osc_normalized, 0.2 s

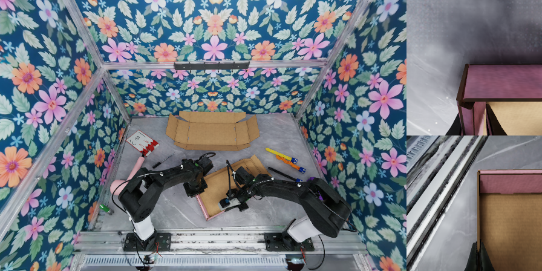R 129 -47 35, -31 60 -74, 89 45 0, 3. L 209 98 19, -5 -3 -100, 42 -91 1, 22. Camera -107 50 910, 61 1 -79, 0 -100 -2

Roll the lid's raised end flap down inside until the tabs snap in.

[0.001, 0.000, 0.000, -0.001, -0.011, 0.000, 1.00, -0.002, -0.003, -0.001, -0.003, 0.003, 0.000, 0.54]
